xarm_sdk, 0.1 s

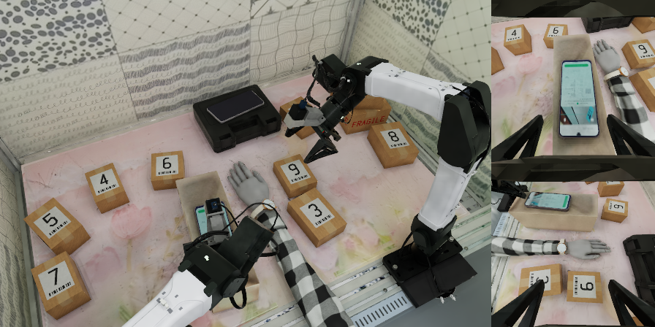R 321 -118 191, 0 70 -71, 100 -1 -1, 92. L 177 164 159, 69 -11 -71, -18 -98 -2, 92. Camera -186 270 909, 56 -27 -78, -43 -90 0
right.set_servo_cartesian([321.2, -118.0, 191.0, -179.3, -44.8, 88.8])
right.set_gripper_position(850)
left.set_servo_cartesian([177.2, 163.5, 159.2, -178.4, -44.5, -11.5])
left.set_gripper_position(850)

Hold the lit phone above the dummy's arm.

right.set_servo_cartesian([320.8, -117.6, 191.5, -179.1, -44.9, 88.8])
left.set_servo_cartesian([177.2, 163.5, 159.3, -178.5, -44.5, -11.4])
